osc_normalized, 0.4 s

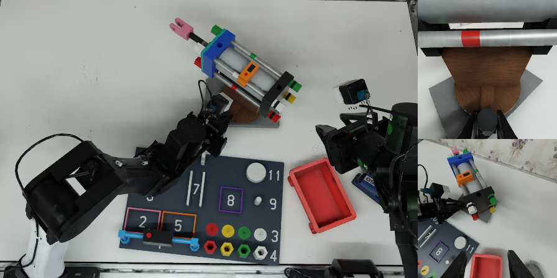R 269 -247 271, 69 34 -64, 44 -90 0, 44. L 376 -64 56, 72 -58 -38, -63 -78 0, 18. Camera -23 -23 990, 34 0 -94, 1 -100 1

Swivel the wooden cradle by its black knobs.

[0.000, 0.000, 0.000, 0.000, 0.000, 0.000, 0.00, -0.044, -0.076, 0.000, 0.002, 0.002, 0.327, 1.00]
